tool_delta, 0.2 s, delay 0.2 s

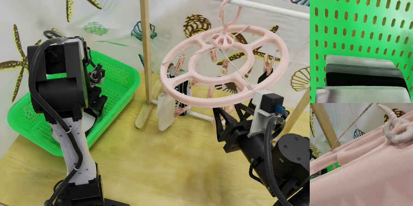R 169 504 397, -37 0 93, 90 24 36, 56. L -212 740 579, 0 100 -3, 92 -1 -38, 91. Camera 780, 1 77 63, 100 -1 0

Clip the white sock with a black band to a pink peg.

R497501500500499500501 L500500500500500500501
